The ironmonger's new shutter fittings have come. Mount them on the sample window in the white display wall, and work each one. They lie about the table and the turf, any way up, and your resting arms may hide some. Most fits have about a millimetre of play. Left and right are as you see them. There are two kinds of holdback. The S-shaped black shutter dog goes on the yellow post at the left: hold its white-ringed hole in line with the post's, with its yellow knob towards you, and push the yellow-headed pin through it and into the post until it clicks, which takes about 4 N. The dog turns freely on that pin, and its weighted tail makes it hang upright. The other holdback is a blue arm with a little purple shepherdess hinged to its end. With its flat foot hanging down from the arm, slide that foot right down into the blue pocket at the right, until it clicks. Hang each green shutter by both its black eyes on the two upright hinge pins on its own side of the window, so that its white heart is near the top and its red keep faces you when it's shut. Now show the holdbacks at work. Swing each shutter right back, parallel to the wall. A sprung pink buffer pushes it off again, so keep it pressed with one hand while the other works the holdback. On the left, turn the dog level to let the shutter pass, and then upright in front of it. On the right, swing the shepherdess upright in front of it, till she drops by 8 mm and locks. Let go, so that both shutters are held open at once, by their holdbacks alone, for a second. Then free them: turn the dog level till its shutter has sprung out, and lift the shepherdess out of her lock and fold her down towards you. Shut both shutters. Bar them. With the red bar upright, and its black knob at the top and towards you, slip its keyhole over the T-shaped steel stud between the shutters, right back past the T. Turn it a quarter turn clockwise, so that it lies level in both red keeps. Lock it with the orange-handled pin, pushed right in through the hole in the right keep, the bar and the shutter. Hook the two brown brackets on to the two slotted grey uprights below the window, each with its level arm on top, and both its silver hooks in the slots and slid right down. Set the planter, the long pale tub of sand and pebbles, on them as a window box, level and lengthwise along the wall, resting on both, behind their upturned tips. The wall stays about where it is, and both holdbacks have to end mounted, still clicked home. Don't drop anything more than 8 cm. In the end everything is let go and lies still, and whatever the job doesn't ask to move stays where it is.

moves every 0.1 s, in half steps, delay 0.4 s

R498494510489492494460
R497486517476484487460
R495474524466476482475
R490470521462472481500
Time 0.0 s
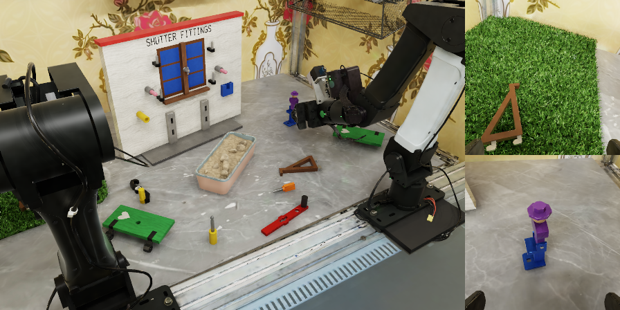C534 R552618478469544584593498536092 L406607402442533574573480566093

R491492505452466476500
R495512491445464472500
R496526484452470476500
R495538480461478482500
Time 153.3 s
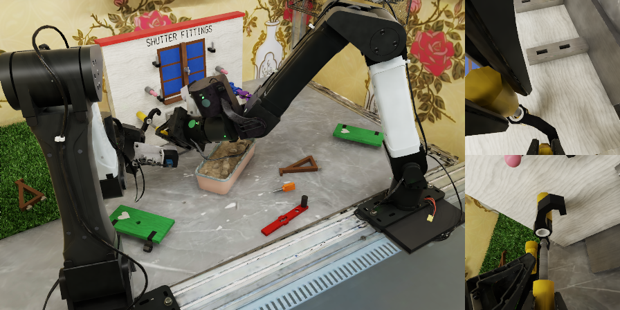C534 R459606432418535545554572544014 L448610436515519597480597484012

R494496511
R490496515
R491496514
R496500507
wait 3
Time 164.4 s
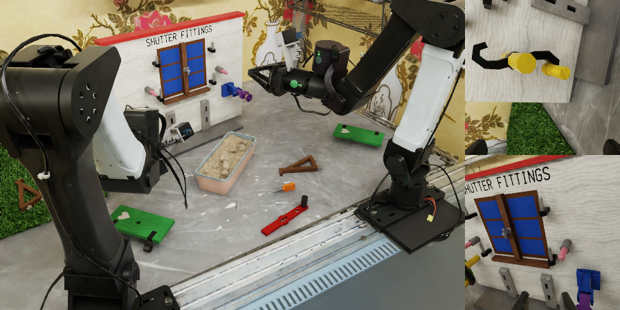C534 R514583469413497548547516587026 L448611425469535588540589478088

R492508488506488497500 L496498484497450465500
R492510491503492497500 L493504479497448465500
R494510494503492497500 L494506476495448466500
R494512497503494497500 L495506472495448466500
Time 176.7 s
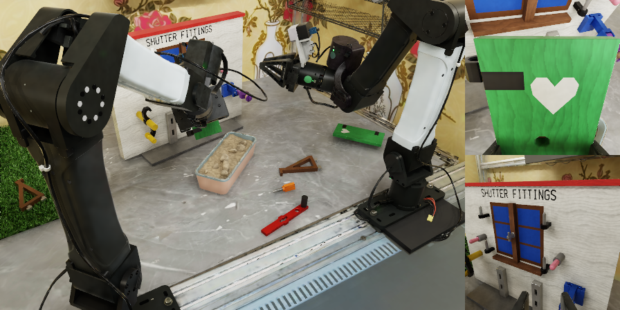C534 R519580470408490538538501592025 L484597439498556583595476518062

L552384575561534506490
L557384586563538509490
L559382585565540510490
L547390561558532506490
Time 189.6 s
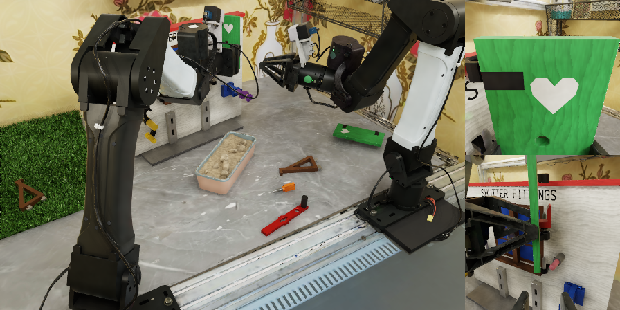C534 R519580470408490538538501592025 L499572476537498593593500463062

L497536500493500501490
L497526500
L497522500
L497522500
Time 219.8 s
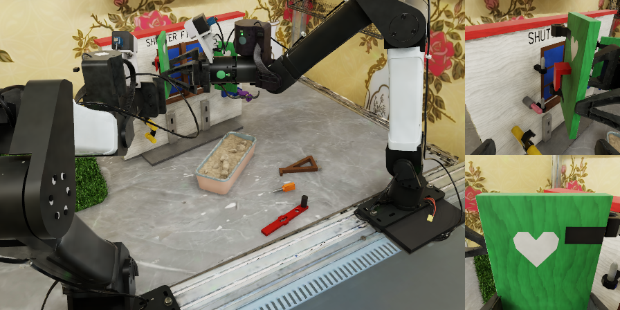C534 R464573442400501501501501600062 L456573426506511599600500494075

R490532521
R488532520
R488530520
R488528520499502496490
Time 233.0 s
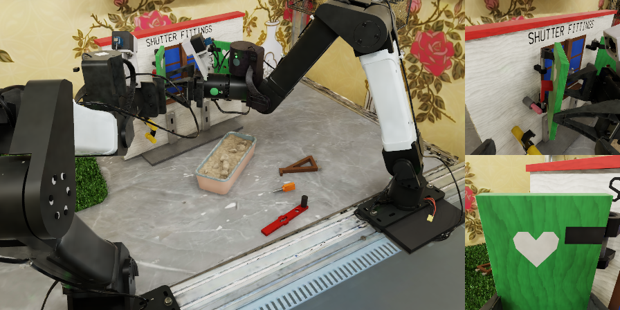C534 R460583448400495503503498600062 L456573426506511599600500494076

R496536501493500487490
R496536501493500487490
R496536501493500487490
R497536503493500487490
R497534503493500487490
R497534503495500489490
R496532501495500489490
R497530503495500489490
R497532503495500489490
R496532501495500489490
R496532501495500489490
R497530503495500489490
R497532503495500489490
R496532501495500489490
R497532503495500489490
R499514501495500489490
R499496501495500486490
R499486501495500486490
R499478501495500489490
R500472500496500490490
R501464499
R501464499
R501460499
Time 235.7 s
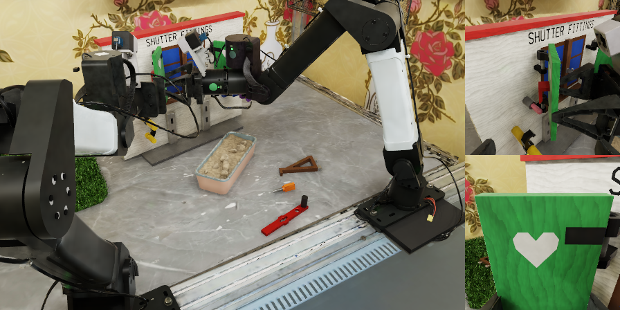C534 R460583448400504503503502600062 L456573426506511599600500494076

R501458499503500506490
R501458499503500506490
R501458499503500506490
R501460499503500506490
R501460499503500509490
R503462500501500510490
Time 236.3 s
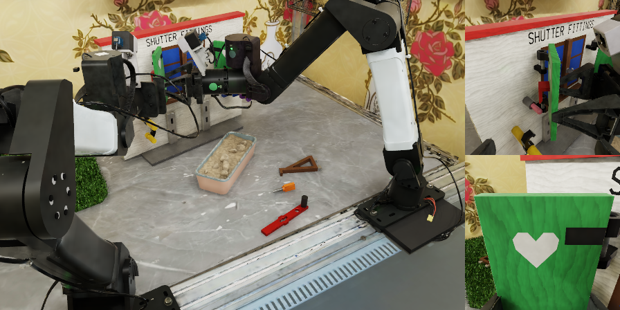C534 R460583448400505503503502600061 L456573426506511599600500494076

R503460500503500511490
R503460500503500511490
R501460499503500511490
R501460499503500511490
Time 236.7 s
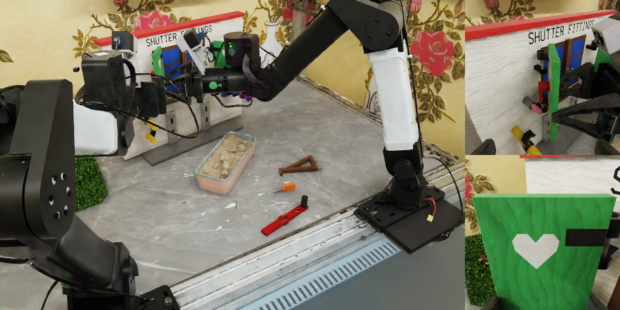C534 R460583448400507503503502600061 L456573426506511599600500494076

R501460499503500511490
R501460499503500511490
R503460500503500511490
R503462500503500511490
R501464499504500510490
R501472499505498509490
R501482499507498507490
R501488499506498506490
R500488500506500506490
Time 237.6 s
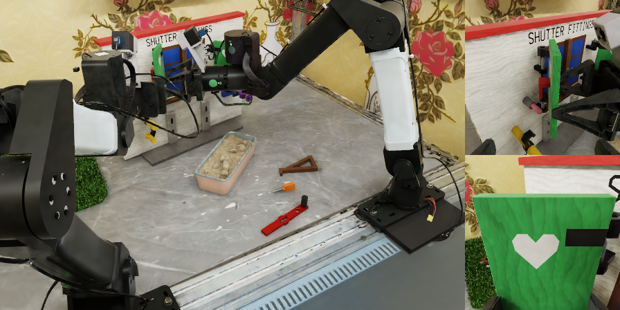C534 R460580448400505503503503600062 L456573426506511599600500494076

R500490500506500506490
R500490500506500506490
R501488499506498506490
R501488499506498506490
R501488499507498504490
R501490499507500504490
R500490500507500504490
R501488501508500506490
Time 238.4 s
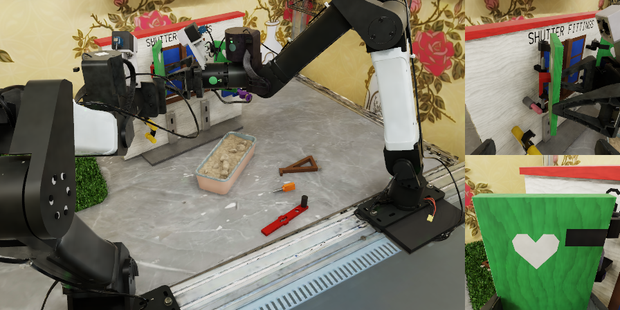C534 R460579448400505503503504600062 L456573426506511599600500494076

R501488499508498506490
R501488499508498506490
R501488499508498506490
R501488501508500506490
R501488501508500506490
R501488501507500507490
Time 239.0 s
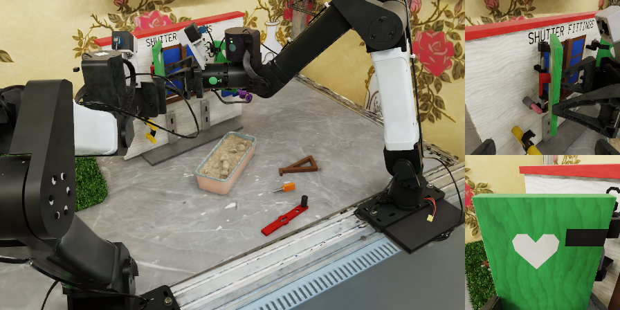C534 R460580448400505503503504600062 L456573426506511599600500494076

R501488501507500507490
R501488501507500507490
R501490501507500504490
R501490501507500504490
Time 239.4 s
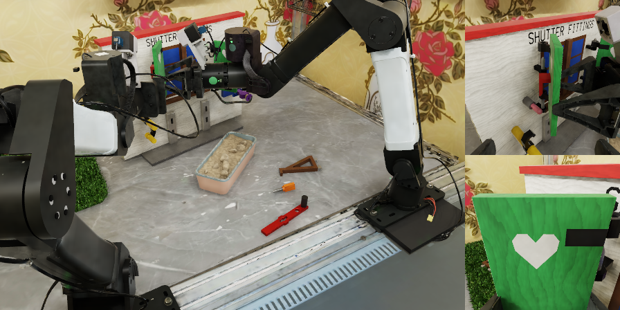C534 R460580448400505503503504600062 L456573426506511599600500494076

R500490500507500504490
R501490499507500504490
R501490499507498504490
R501490499507498504490
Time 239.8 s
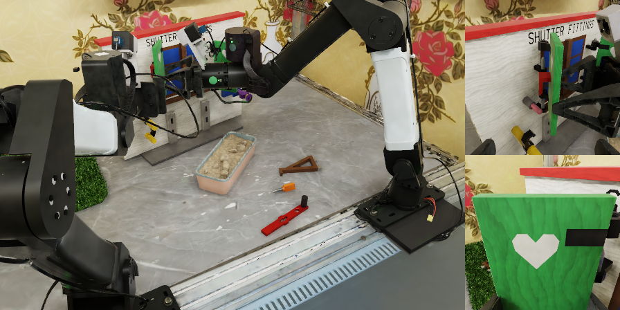C534 R460579448400504503503504600062 L456573426506511599600500494076

R501490499507500504490
R501490501507500504490
R501490501507500504490
R500490500507500504490
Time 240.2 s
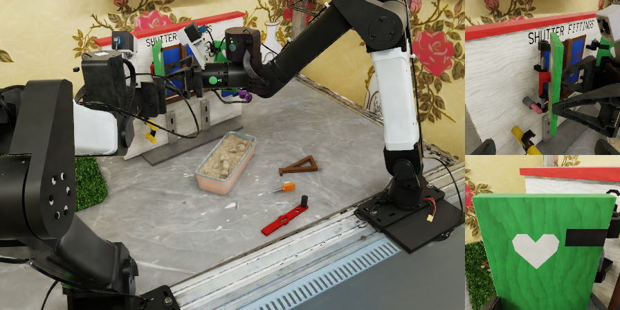C534 R460579448400504503503504600062 L456573426506511599600500494076

R501490501507500504490
R501490499507500504490
R501490499507498504490
R501490499507498504490
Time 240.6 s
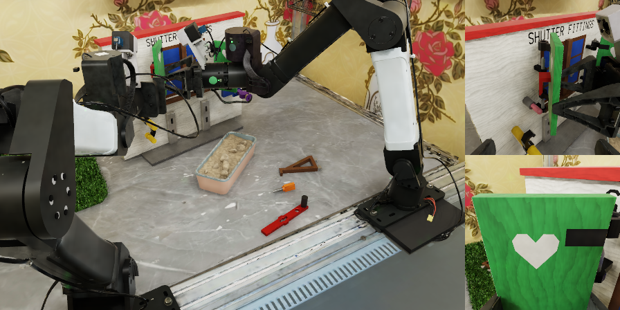C534 R460579448400504503503504600062 L456573426506511599600500494076

R501490499507498504490
R501490501507500504490
R501490501507500504490
R501490501506500506490
R501496501507500504490
R501502504508500503490
R503510506510500502490
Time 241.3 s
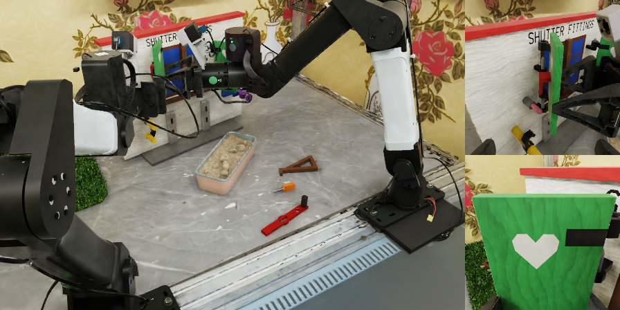C534 R460579448400504503503503600062 L456573426506511599600500494076

R503512506510500502490
R501514504508500500490
R501514504506498500490
R501516504
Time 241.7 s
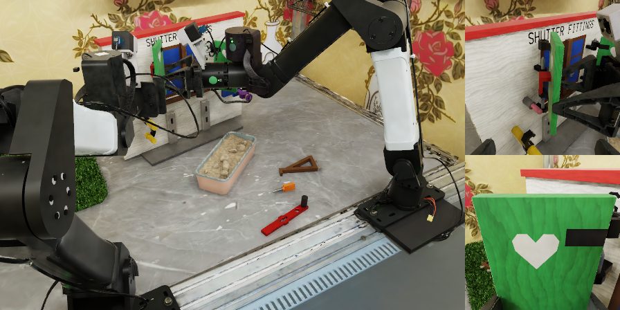C534 R460579448400504503503502600061 L456573426506511599600500494076

R500516503
R501516501
R500516503
R500516503
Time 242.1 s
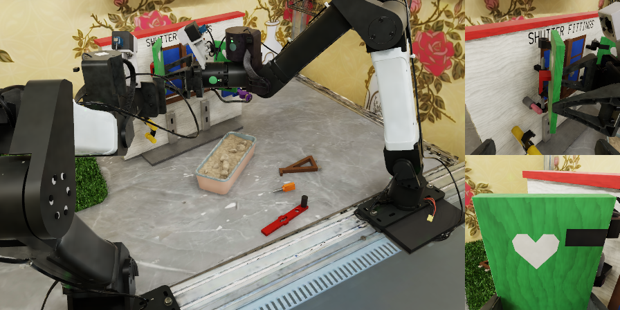C534 R460579448400503503503500600062 L456573426506511599600500494076

R500516503
R500516503
R500516503
R500516503
R500518503
R501520504
R501522504
R501522504
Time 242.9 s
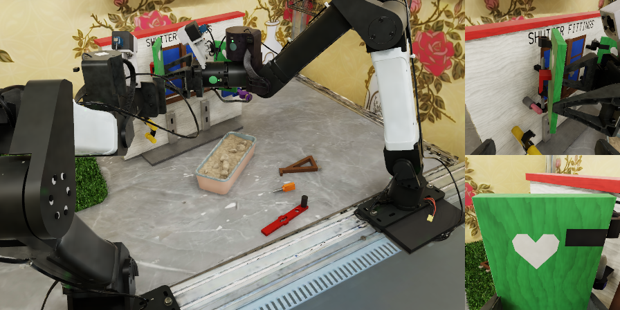C534 R460578447400502502502499600062 L456573426506511599600500494076

R500522506
R500524506
R500524506
R500524506
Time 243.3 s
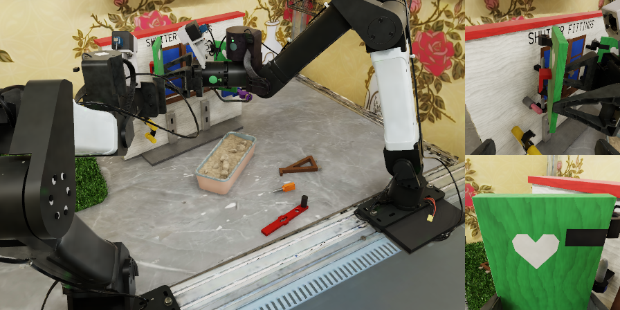C534 R460577447400501502502498600062 L456573426506511599600500494076

R501522504
R501522504
R501520504
R501518504
R501516504
R501518504
R501518504
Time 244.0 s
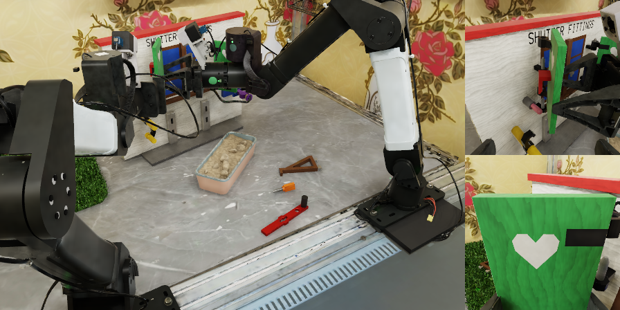C534 R460578447400502502502498600062 L456573426506511599600500494076

R501516504
R501516504
R501516504
R501516504
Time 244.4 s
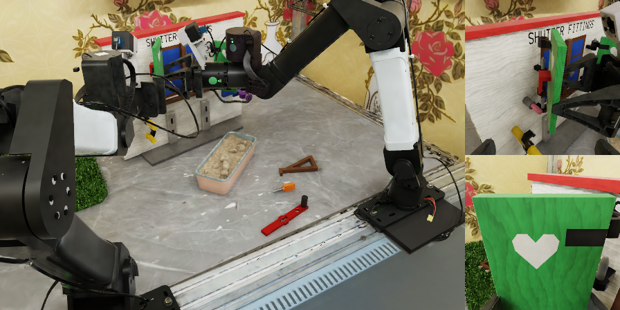C534 R460578447400502502502498600062 L456573426506511599600500494076

R501516504
R501514504
R501512501
R503508500
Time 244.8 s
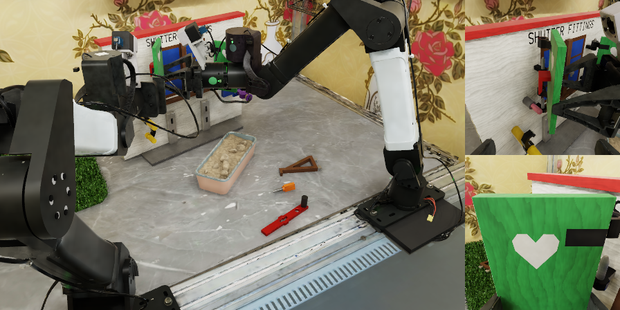C534 R460578447400502502502498600062 L456573426506511599600500494076

R501506499
R501506499
R503506497496500496490
R502508496493500493490
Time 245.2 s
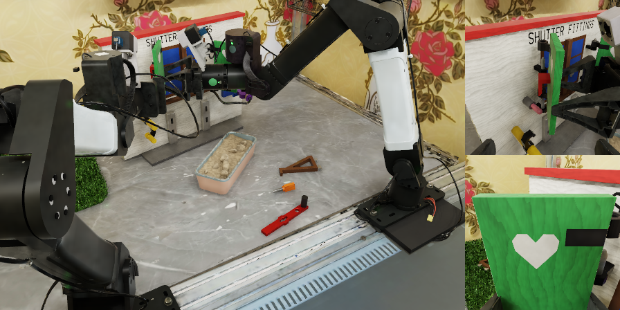C534 R460580448400503502502498600062 L456573426506511599600500494076

R502508496493500493490
R502506496494500494490
R502500496496500496490
R502498496
R502496496
R502494496
R502494496
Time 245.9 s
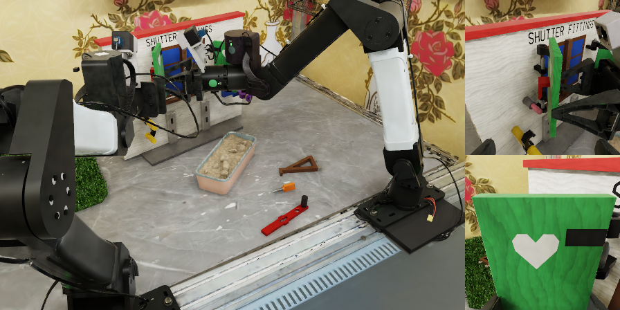C534 R460581448400505502502500600062 L456573426506511599600500494076

R502492496
R502492496
R502492496
R502492496
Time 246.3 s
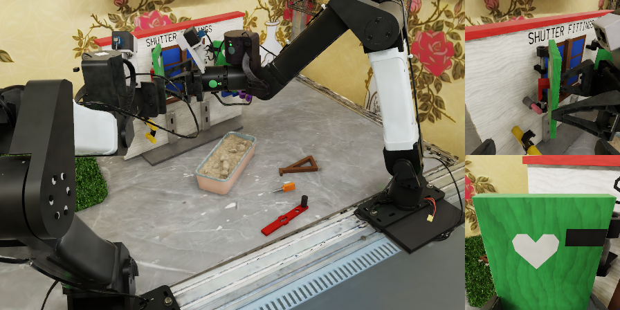C534 R460582448400506502502500600062 L456573426506511599600500494076

R502492496
R500492497
R502490496
R502490496
R502490496
R500488497
R500488497
R500490497
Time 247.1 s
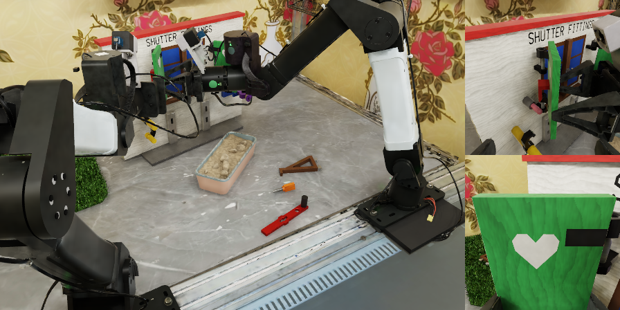C534 R460582448400506502502500600062 L456573426506511599600500494076

R500490497
R500490497
R500488497
R500488497
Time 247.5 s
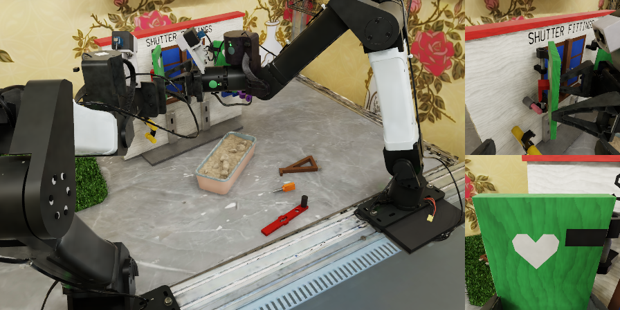C534 R460582448400506502502500600062 L456573426506511599600500494076

R500488497
R500486497
R500486497
R501498499
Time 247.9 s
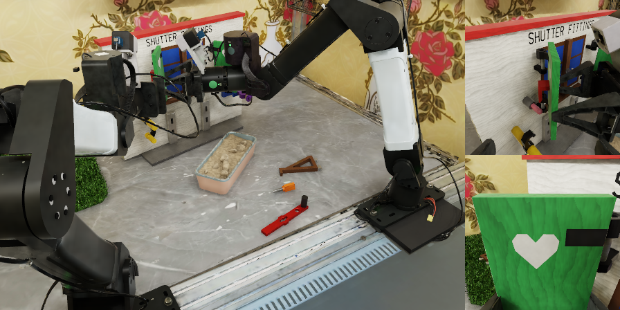C534 R460583448400507502502501600062 L456573426506511599600500494076

R501508501
R503512503497502503490
R501518501
R501526501
R500530503
R500534503
R500528503
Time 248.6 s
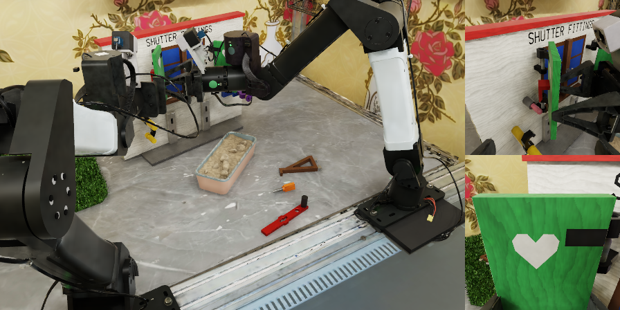C534 R460582448400506502502501600062 L456573426506511599600500494076

R501528501
R501530501
R501526501
R500522503
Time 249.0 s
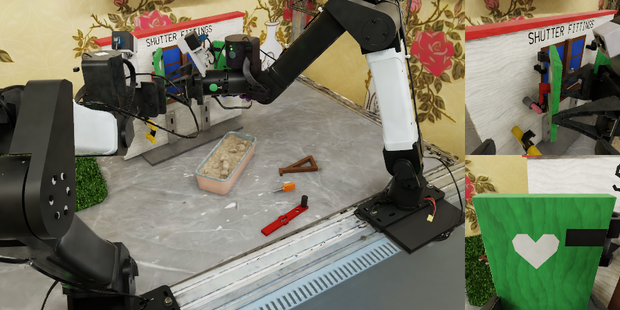C534 R460584448400505502502500600062 L456573426506511599600500494076

R500516503
R500512503
R500512503
R500512503
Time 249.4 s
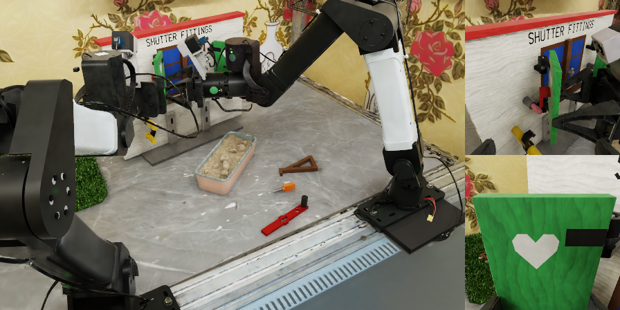C534 R460585448400505502502501600062 L456573426506511599600500494076

R500512503
R500512503
R500512503
R501512501
R500512500
R500510500
R500506500
R500506500
R500506500
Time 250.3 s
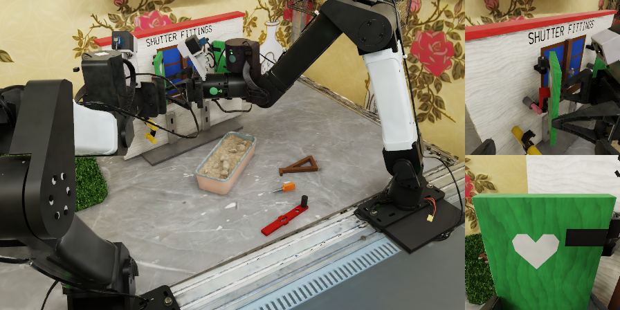C534 R460586448400505502502501600062 L456573426506511599600500494076

R500506500
R500506500
R500506500
R500504500
R500504500
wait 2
R499502499500500500515 L507518507495498515460
R499500499500500500515 L512538513491496531460
R499500499500500500514 L515554519486492544460
L512560522486490549473
R523496498 L505558520487486553483
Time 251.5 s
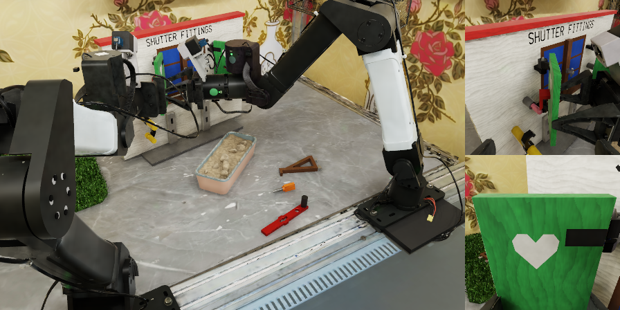C534 R460586448400505502502501600062 L456573426506511599600500494066

R545496501 L500554520489484555500
R565492499 L498552518490484556500
R574464502506500506500 L498552518490484556500
R550420494510488502460 L497550520490486556500
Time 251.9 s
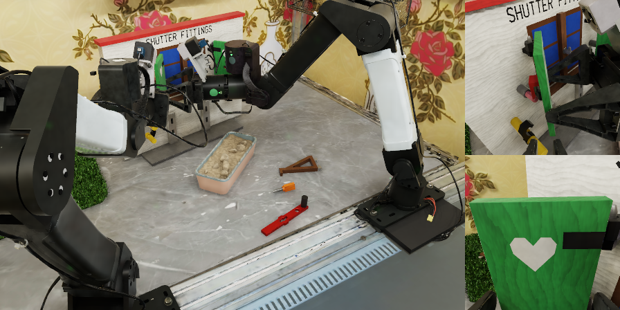C534 R460587448400505502502502600075 L460582428502520598598517494012

R524396488513476490460 L498548518490486556500
R505396482512470478460 L498544518492486555500
R495408477509466469464 L501538521492486555500
R481454468505472470473 L501534524494486555500
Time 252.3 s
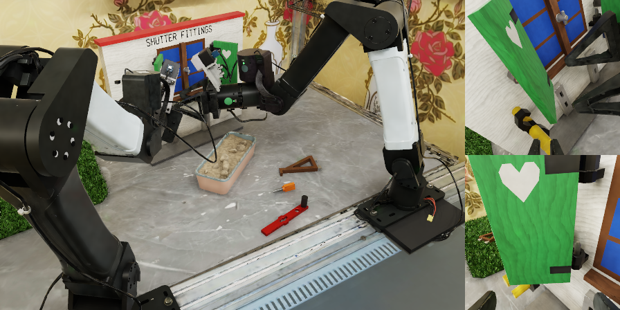C534 R469594449401512505505506600066 L462592431492527596591542496010

R468498464501478475495 L499530525494484555500
R477520467499486482500 L501532524496484554500
R485522473499488487500 L501534524496486554500
R495508483500492494500 L489526529497486547500
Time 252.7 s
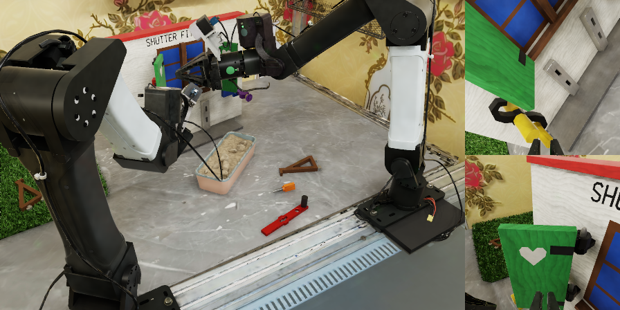C534 R468575449402519494494499600000 L463604434480532593574567493010

R497488491503494500500 L479516531499488537500
R497482491504494502500 L477506531502488528500
R497482491504494502500 L485498522504492518500
R497480491504494502500 L481500518503494511500
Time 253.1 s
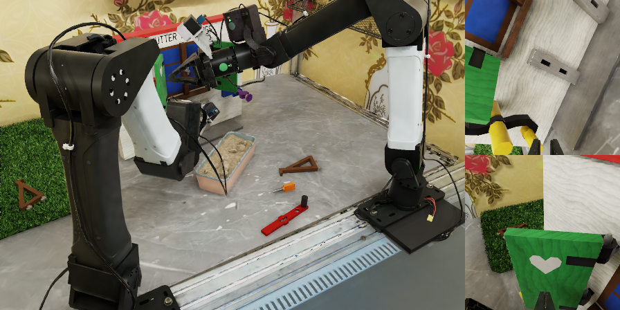C534 R466580447404527490490502600000 L464612437470531590557582491010

R496478493504494504500 L480500516501494507500
R496478493504494504500 L478500518501494504500
R496476493504494504500 L483504519
R496476493504494504500 L485508517
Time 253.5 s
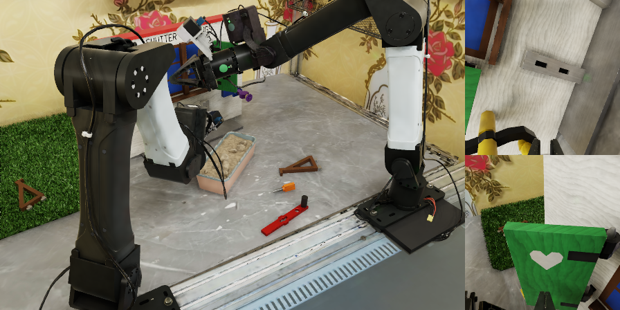C534 R466581446404528490490503599000 L463614441464528589546588491010

R496476493504494504500 L485510517
R496476493504494504500 L490510515
R496476493504494504500 L495508513
R496478493504494504500 L500506508
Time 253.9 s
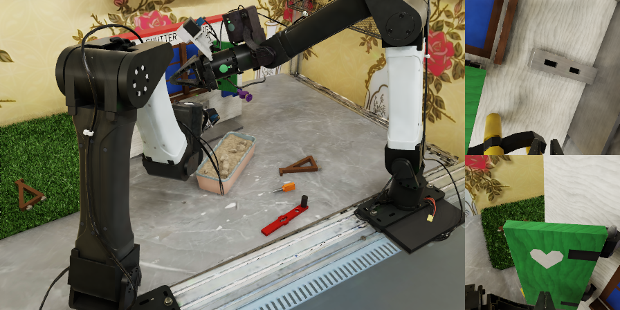C534 R466581446405528490490503599000 L460614443461526588545589493010

R499484493504496504500 L501506507
R499492493 L500508506
R500494494 L500508506
R500494494 L500506506
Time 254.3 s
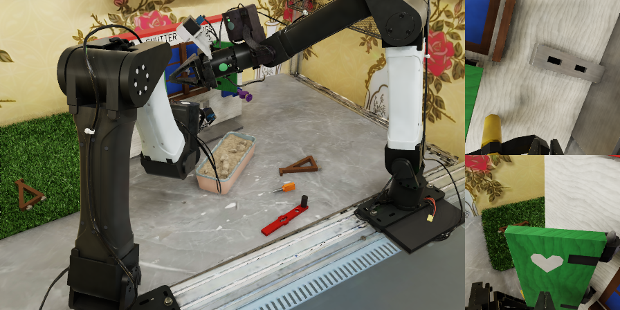C534 R466579446404527489490502599000 L458614445460526588544590494010

R500494494 L500508506
R500494494 L500506506
R500494494 L500506506
R500494494 L500506506
R500494494 L500508506
R500494497 L498508504
R501496499 L500506503
R501496499 L500504503
R501496499 L500504503
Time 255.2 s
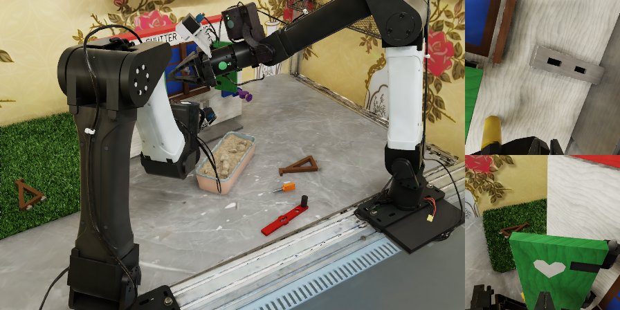C534 R465579446404527489488501599000 L459614445460526588544590494010

R503496500 L500504503
R503494500 L500504503
R501496499 L500504503
R503496500 L500504503
R503496500
R503496500
R503496500
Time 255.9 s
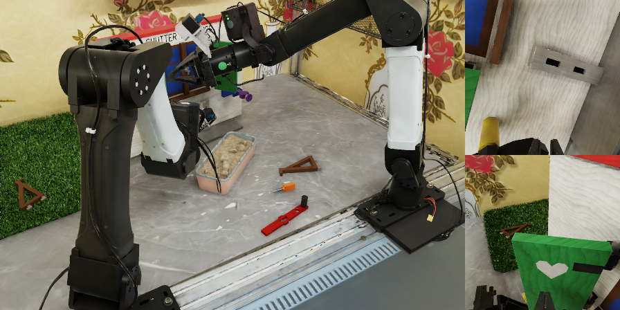C534 R465579446404527488488501599000 L458615445460526588544590493010

R503496500
R492494494 L493506496506496486500
R480494488 L486512491512494472500
R471496487 L481518485518490458500
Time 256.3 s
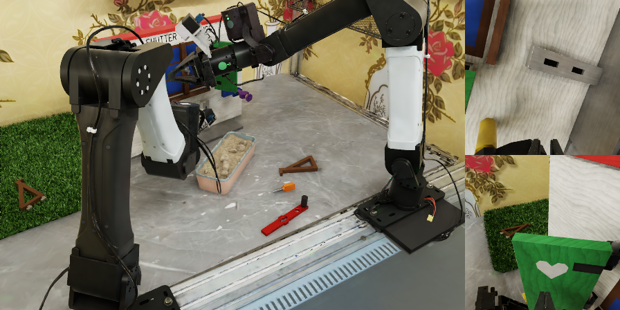C534 R465579446404527488488501599000 L458615445460526588544590493010

R463494491 L479524478521488452500
R470498504 L477522473520488451500
R480510511497506497500 L475518468518488450500
R488516517496506496500 L471518464515488449500
R491516517496506496500 L464518457513484449500
